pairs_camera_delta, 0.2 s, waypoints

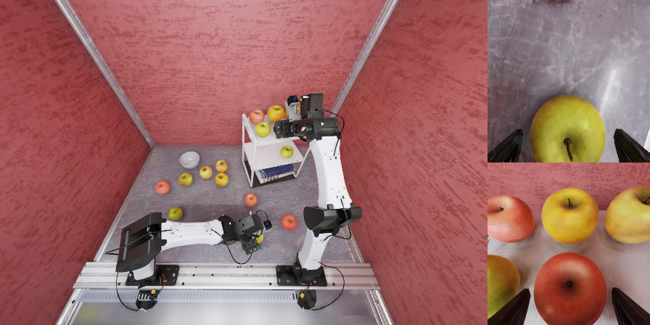R 177 -150 666, -21 -22 95, 97 -18 17, 86. L 48 337 710, 44 45 78, 31 74 -60, 88. Camera 799, 1 -64 -77

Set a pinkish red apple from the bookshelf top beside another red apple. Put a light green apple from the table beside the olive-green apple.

R: position x=-8 y=-11 z=+25 rotation rx=+1.1 ry=+0.3 rz=+0.4 grip=-41 | L: position x=+14 y=+7 z=+15 rotation rx=+0.4 ry=+0.1 rz=-1.5 grip=-39
